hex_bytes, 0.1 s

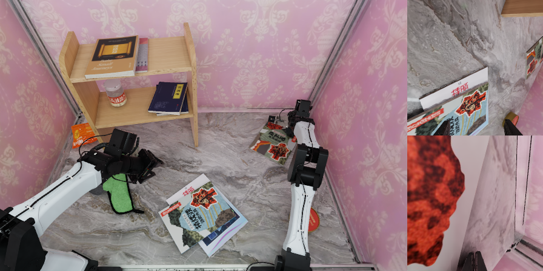R 430 865 783, 17 72 67, 19 -69 70, 0. L -162 720 437, 52 77 37, 62 -64 45, 51. Camera 877, 0 78 63, 100 0 0

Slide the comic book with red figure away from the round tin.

8057E67FB828807800FFF800800800800800800728
